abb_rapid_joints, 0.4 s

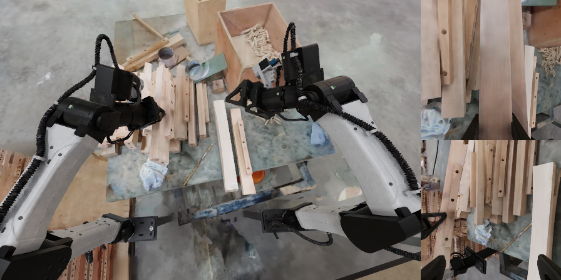R joints 17 89 91 -56 -34 32, 339 -100 285, 31 68 -66, 6 -71 -70, 94. L joints -19 84 83 -56 11 -36, 339 148 242, 45 -36 -82, 12 -89 45, 28. Camera 57 12 735, 36 -4 -93, -5 -100 2
T_ROB_R: MoveAbsJ [17.1,88.9,91.2,-55.9,-34.1,32.1], vmax, fine, tool0;
T_ROB_R: g_MoveTo 93.5;
T_ROB_L: MoveAbsJ [-19.3,84.3,83.5,-56.0,10.6,-35.7], vmax, fine, tool0;
T_ROB_L: g_MoveTo 27.8;

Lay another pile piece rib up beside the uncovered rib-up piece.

T_ROB_R: MoveAbsJ [21.7,91.6,93.9,-50.3,-29.3,38.0], vmax, fine, tool0;
T_ROB_R: g_MoveTo 93.9;
T_ROB_L: MoveAbsJ [-30.5,77.0,74.5,-37.9,5.7,-49.8], vmax, fine, tool0;
T_ROB_L: g_MoveTo 0.0;
